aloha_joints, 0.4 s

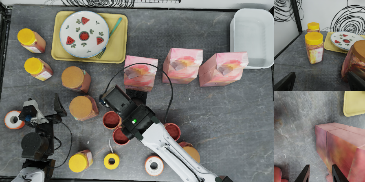R joints 46 121 103 -55 20 -39, 375 -1 111, 44 -4 -90, 89 -13 44, 40. L joints -4 88 12 62 -15 -5, 356 323 108, 95 21 -23, 22 -98 3, 90. Camera 277 3 865, 15 -1 -99, 2 -100 1
[-0.067, 1.535, 0.201, 1.090, -0.255, -0.084, 1.00, 0.795, 2.104, 1.802, -0.964, 0.356, -0.687, 0.45]

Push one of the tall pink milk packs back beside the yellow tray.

[-0.067, 1.535, 0.201, 1.090, -0.255, -0.084, 1.00, 0.801, 2.122, 1.819, -0.987, 0.366, -0.693, 0.44]
